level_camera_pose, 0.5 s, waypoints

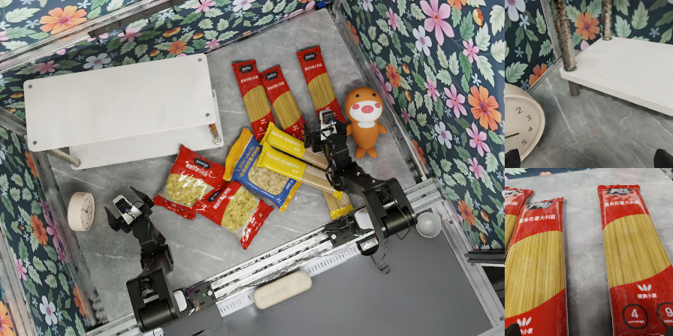R 217 1448 423, -24 48 84, 97 5 25, 95. L -408 1404 167, -66 23 71, 74 9 66, 95. Camera 1524, 0 98 19, 100 0 0
R554862356476548584597505525095 L398851292434523571574509566095

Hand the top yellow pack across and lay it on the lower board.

R550842350467562571590499543095 L418837286458534584591513540095
